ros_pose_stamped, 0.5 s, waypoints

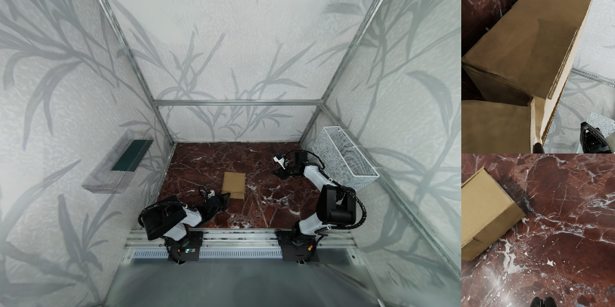R 345 -223 135, 33 69 -65, 69 -64 -34, 0. L 228 63 63, 73 -56 -39, 45 -5 89, 2. Camera -116 47 878, 64 0 -77, 0 -100 -1
right_pose: {position: {x: 0.3451, y: -0.2231, z: 0.1346}, orientation: {x: -0.857, y: -0.299, z: -0.295, w: 0.300}}
right_gripper: {position: 0.0000}
left_pose: {position: {x: 0.2285, y: 0.0630, z: 0.0632}, orientation: {x: 0.699, y: 0.454, z: 0.183, w: 0.520}}
left_gripper: {position: 0.0020}

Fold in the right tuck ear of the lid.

right_pose: {position: {x: 0.3453, y: -0.2231, z: 0.1344}, orientation: {x: -0.857, y: -0.299, z: -0.295, w: 0.300}}
left_pose: {position: {x: 0.2267, y: 0.0399, z: 0.0881}, orientation: {x: 0.762, y: 0.407, z: 0.258, w: 0.432}}
left_gripper: {position: 0.0000}
